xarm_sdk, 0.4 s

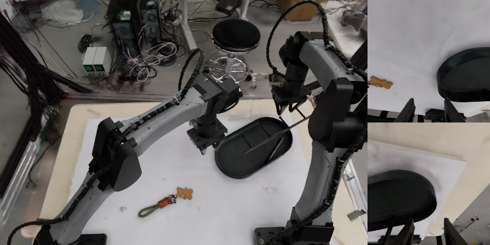R 385 -368 97, -22 -12 -97, 21 -97 7, 40. L 256 -93 88, -19 -13 -97, 45 -89 3, 40. Camera -24 -6 706, 52 -2 -85, -3 -100 0
right.set_servo_cartesian([384.9, -368.3, 97.2, 175.9, 13.8, 11.2])
right.set_gripper_position(369)
left.set_servo_cartesian([255.9, -92.9, 88.4, 178.5, 13.4, 26.6])
left.set_gripper_position(362)

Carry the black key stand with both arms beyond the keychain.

right.set_servo_cartesian([385.4, -379.0, 73.5, 178.5, 16.0, 22.3])
right.set_gripper_position(363)
left.set_servo_cartesian([245.8, -104.4, 73.3, 180.7, 15.3, 28.2])
left.set_gripper_position(365)
